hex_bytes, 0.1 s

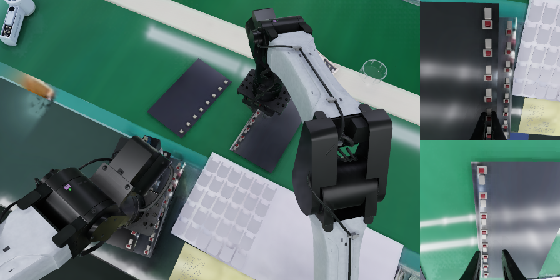R 117 657 336, 2 100 -3, 84 -3 -53, 26. L -122 591 109, 7 98 20, 95 -1 -31, 8. Camera 699, 0 93 37, 100 0 0

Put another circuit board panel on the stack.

81A7F08378138137EDB7C7FE8458057F88037F5FFF
